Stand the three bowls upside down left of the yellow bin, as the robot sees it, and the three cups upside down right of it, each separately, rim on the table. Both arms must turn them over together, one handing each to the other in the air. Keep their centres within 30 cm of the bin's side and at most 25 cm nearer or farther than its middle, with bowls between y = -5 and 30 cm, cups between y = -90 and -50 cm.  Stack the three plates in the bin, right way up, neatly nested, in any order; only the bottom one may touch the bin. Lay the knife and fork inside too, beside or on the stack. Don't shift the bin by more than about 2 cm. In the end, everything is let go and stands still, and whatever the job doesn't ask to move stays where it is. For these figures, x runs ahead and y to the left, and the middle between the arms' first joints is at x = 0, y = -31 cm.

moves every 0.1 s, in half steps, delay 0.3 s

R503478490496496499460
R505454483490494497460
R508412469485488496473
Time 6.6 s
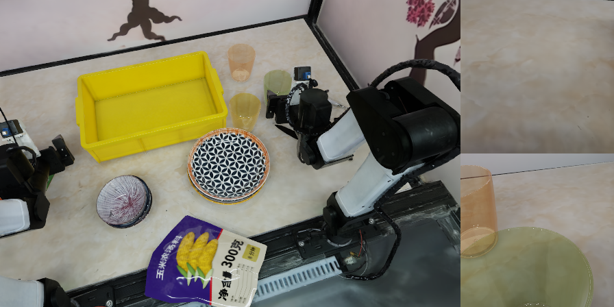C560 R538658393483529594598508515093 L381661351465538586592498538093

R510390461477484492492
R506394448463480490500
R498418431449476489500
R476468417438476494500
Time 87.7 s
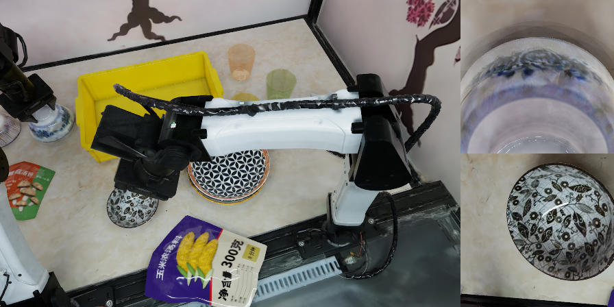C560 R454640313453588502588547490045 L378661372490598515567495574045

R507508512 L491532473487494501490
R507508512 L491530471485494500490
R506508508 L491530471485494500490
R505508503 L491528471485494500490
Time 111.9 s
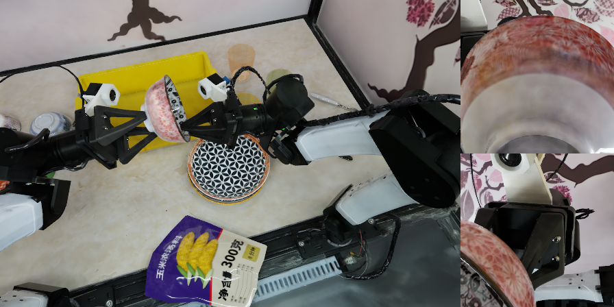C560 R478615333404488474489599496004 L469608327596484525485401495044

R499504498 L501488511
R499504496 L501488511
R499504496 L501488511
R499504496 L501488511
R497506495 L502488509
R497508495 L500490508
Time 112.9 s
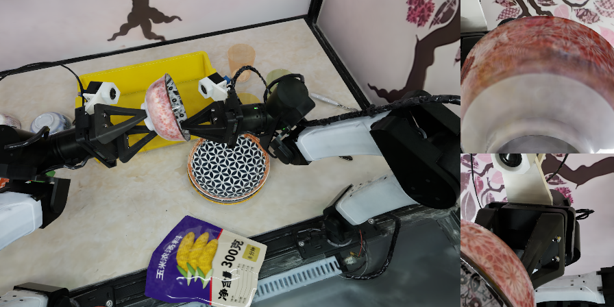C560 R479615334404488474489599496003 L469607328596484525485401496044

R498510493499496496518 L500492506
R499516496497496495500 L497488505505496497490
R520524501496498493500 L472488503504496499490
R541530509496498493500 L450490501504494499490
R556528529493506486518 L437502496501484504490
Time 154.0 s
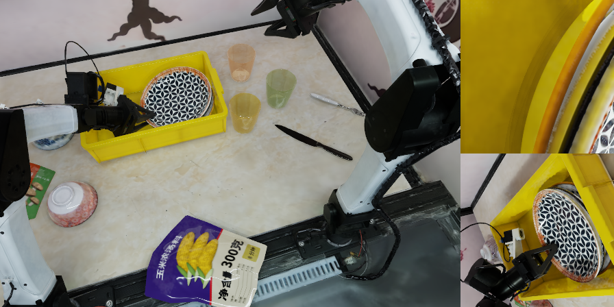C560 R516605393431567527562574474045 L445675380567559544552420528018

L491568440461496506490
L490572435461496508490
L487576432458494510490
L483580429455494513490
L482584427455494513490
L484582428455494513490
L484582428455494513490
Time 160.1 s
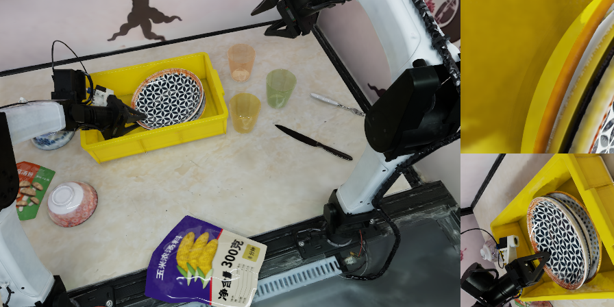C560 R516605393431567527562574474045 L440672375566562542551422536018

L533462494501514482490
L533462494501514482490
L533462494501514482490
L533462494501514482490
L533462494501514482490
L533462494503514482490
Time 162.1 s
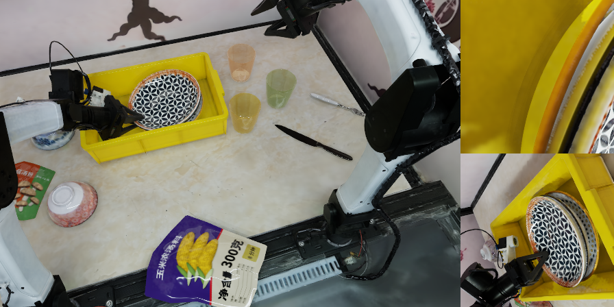C560 R516605393431567527561574474045 L438672375564564542551423539018

L520472503502508486490
L520472503502508486490
L520472503504508486490
L520478503502508486490
L520482501502508486490
L518490501500508485490
L519498499498508485490
L519504499496508484490
L519510497494508484490
L512528485484504492490
L505542474478500496490
L499554467473498501490
L502548469474500497490
L501552463472498497490
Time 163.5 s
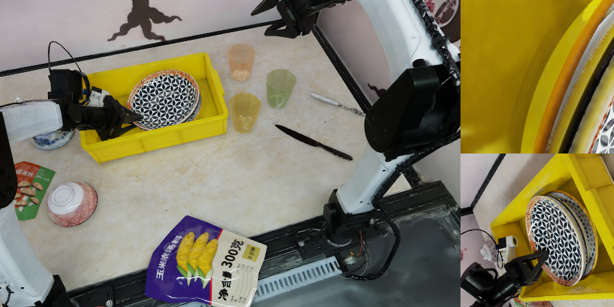C560 R516605393431567527561574474045 L437673375563565542551424540018

L499558458469496500490
L496564453465496501490
L494568451464494503490
L491572446462494504490
L490576444457492505490
L487580439455490507490
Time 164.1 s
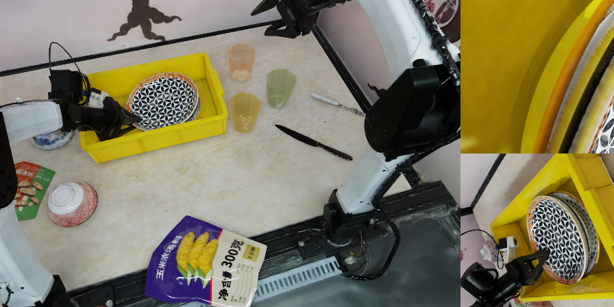C560 R516605393431567527561574474045 L436674375561567542553426541018

L486584434452490508490
L486584434452490508490
L486584434452490508490
L486584434452488508490
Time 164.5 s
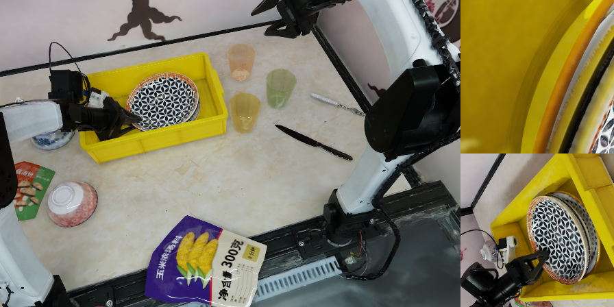C560 R516605393431567527561574474045 L436674375561567542554426540018

L486582434453488506490
L486584434453488506490
L486584434453488506490
L486584434453488506490
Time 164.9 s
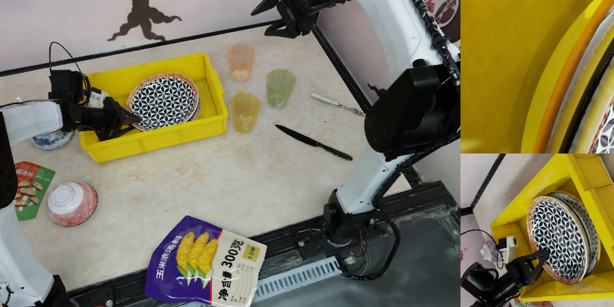C560 R516605393431567527561574474045 L436674375560568542555426540018

L486584434453488506490
L486584434453488506490
L486582434453488506490
L488580437453488506490
L488578437453490506490
L488578437455490507490
L488578437455490507490
L486578436455490507490
L488578437455490507490
L488578437455490507490
L488578437455490507490
L486578436455490507490
L488578437455490507490
L488576437455490507490
R513508499503494497500 L494562445465496507531
R523514500508488492500 L500546452476502506531
R542526499512478485500 L498546452475504508524
R553536495516470479500 L496546451475504508500
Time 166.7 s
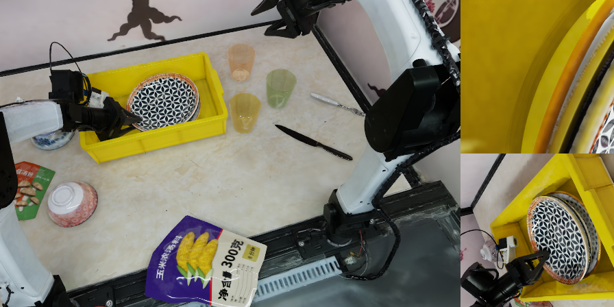C560 R516605393431567527562574474045 L436674375560568542554427541020

R560546493517464475500 L493542448471506515500
R562550494520458472500 L491538448467506522500
R564550494522454471500 L486530445463508532500
R566550495522454471500 L482524443459508539500
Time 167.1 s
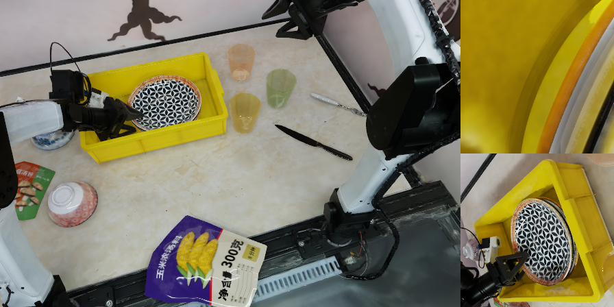C560 R524607393434570527568571484045 L436674374560568542554427542047

R568552493523454469500 L483506438457510538500
R570554492521454466500 L483492431455510536500
R564552492519456468500 L483474429459508529500
R560554491516458471500 L486462428463508521500
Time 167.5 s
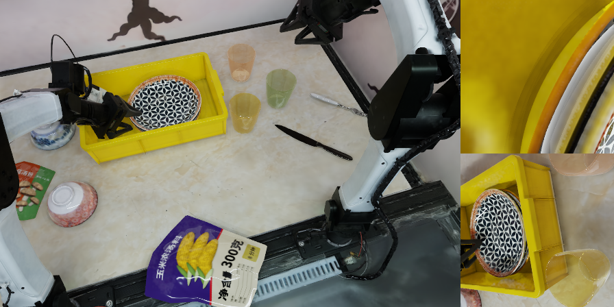C560 R534613393439575524578562505045 L435671375553575539560434546047

R552548491511464474500 L490462429467508516500
R550550490509466475500 L491450431469508515500
R551554489507466475500 L493444434472508513500
R549554488504470478500 L492452436472508511500
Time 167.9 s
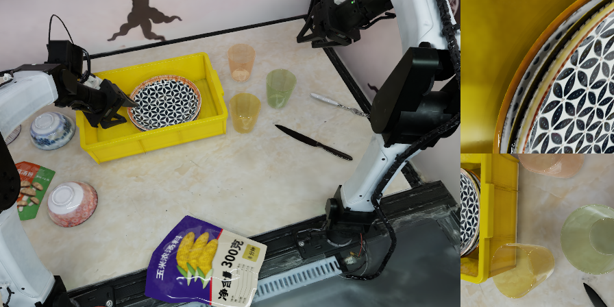C560 R544618393445580524583549527045 L434662375547582534565442550047

R553558487504470476500 L488448435480502507500
R557560488507468475500 L482448435487494503500
R549554488504472478500 L483462438489494501500
R554554491508468477500 L477468444497486495500
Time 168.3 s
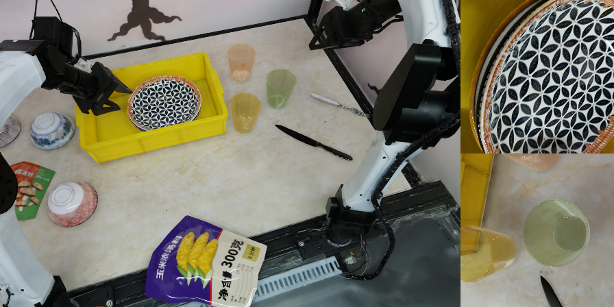C560 R551622393451584525583536543045 L433649375546582534566443549047

R560556493511464474500 L472486449501480490500
R570562494512460470500 L468500456506474485500
R576562493514460469500 L469496469514472485500
R576562495514458469500 L470490480521472483540
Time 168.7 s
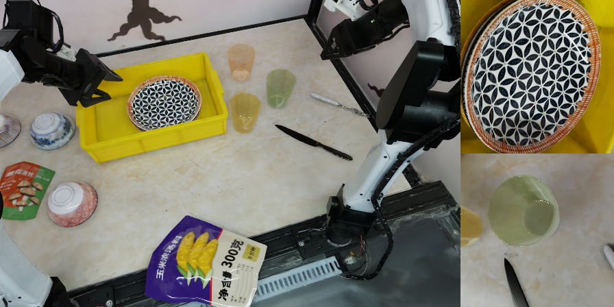C560 R559627392457587525580524556045 L432637372545578543561437548047

R574562493514456469500 L473486487525472484540
R572558494514456469500 L469484492527472482526
R568558493514458469500 L469484494527472482506
R558552493511464474500 L466484495527472482500
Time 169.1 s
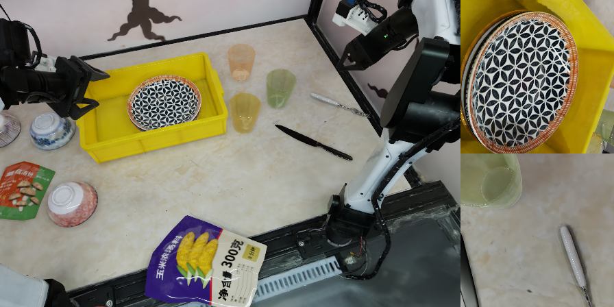C560 R570634392465590527571506570045 L427633368544567560547426549076

R548546492510468478500 L466482495529472485500
R529530493506478485500 L466480495529470485500
R515522491500486492500 L464480495529468485500
R504514491495492495500 L457478497529466485500
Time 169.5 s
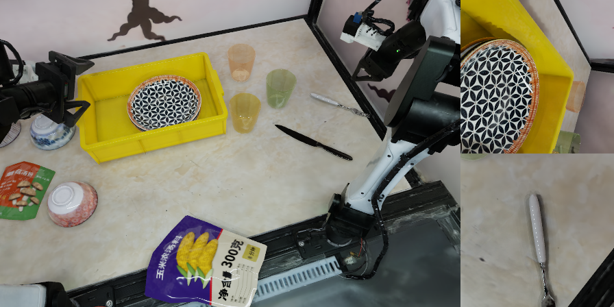C560 R580641391473591531557490581045 L423628367540550577531413540091

R501514488494496498500 L453480498531464485500
R499514487492498500500 L451478497531462485500
R499514487492498500500 L452480495529462485500
R498514485491500502500 L459488499519470491500
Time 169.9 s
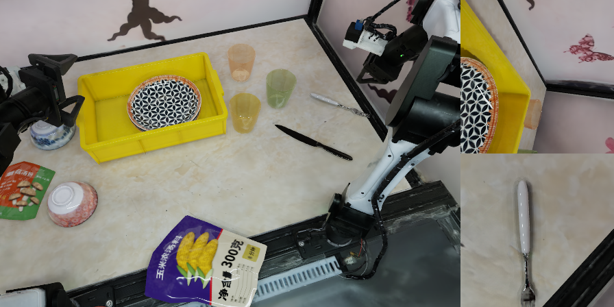C560 R583642392475591533550483585045 L420621366534530589516405526091

R500514485491500502500 L461490498517472492500
R498514485491500502500 L463498499514474495500
R498514485491500502500 L466508495510474494500
R498514485491500502500 L468512498507476496500
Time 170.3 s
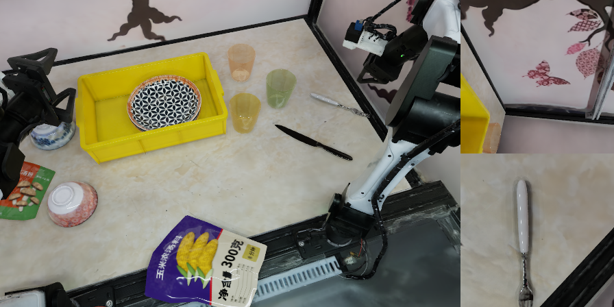C560 R583642392475591533549482585045 L417615365524511596504401511091

R498514485491502502500 L469514498505478497500
R498514485491502502500 L472514497504480499500
R498514485491502502500 L474516497502480499500
R498514485489502501500 L476518498502482499500
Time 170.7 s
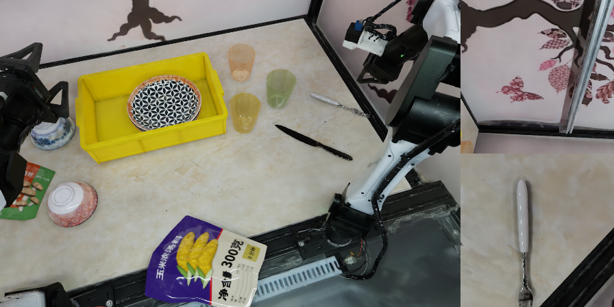C560 R583642392475591533549482585045 L414611364517500599497400501091

R498514485489502501500 L479526501498484501500
R498514485491502502500 L483532502493486502500
R498514485491500502500 L487536503488488505500
R496512484491500502500 L489542503486490505500
